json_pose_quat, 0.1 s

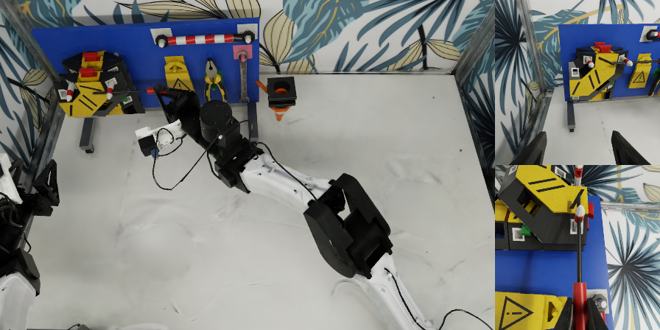R 499 196 239, 68 73 7, -9 -1 100, 13. L 333 421 226, 99 -6 -10, -6 -100 0, 62. Camera -10 -2 861, 48 2 -88, 1 -100 -2
{"right": {"position": [0.499, 0.196, 0.239], "rotation": [0.289, 0.229, 0.642, 0.672], "gripper": 0.013}, "left": {"position": [0.333, 0.421, 0.226], "rotation": [0.021, 0.742, -0.021, 0.669], "gripper": 0.062}}

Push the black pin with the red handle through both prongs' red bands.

{"right": {"position": [0.499, 0.207, 0.237], "rotation": [0.291, 0.226, 0.644, 0.670], "gripper": 0.000}, "left": {"position": [0.333, 0.421, 0.227]}}
